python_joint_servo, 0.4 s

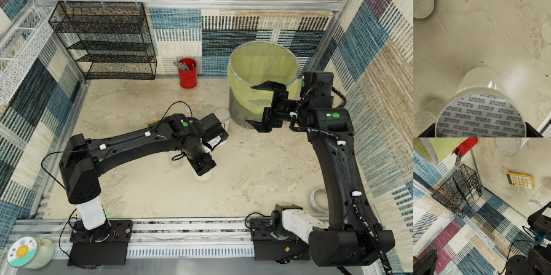R joints 1 64 74 -49 -43 102, 293 -189 331, 56 68 -48, -73 14 -66, 94. L joints -59 106 91 -62 -3 0, 210 -34 134, 14 -17 -98, -86 -51 -3, 86. Camera -129 -45 842, 52 -1 -85, -1 -100 1
right.servo_j([0.018, 1.123, 1.287, -0.847, -0.746, 1.773])
right.gripper.move(0.094)
left.servo_j([-1.038, 1.847, 1.587, -1.086, -0.045, -0.002])
left.gripper.move(0.086)

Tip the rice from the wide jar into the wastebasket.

right.servo_j([0.018, 1.124, 1.291, -0.849, -0.745, 1.774])
left.servo_j([-1.041, 1.860, 1.582, -1.133, -0.015, 0.007])
left.gripper.move(0.045)
